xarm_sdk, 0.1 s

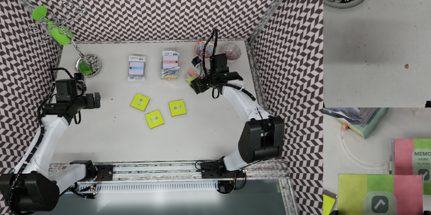R 407 -207 119, 44 29 -85, 55 -84 0, 76. L 328 305 138, 56 0 -83, 0 -100 0, 94. Camera 3 -25 891, 34 0 -94, -2 -100 0
right.set_servo_cartesian([407.5, -207.4, 118.9, -179.9, -31.7, 33.1])
right.set_gripper_position(680)
left.set_servo_cartesian([327.5, 305.0, 137.6, -179.7, -34.0, -0.4])
left.set_gripper_position(848)

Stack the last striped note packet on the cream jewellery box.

right.set_servo_cartesian([423.0, -211.6, 118.8, -180.0, -31.7, 33.1])
right.set_gripper_position(589)
left.set_gripper_position(850)
